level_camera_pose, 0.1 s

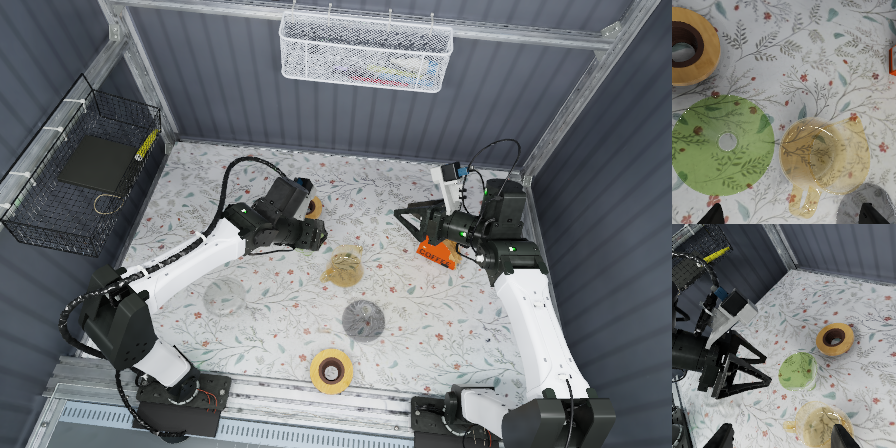R 160 632 436, -78 32 54, 62 49 61, 51. L -38 772 466, 43 80 42, 88 -28 -37, 69. Camera 956, 2 84 54, 100 -3 0
R540658359422532554562549561051 L490693366543580542588472463069

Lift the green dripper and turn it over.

R540658359422532554562549561052 L482698367544588518590458490070
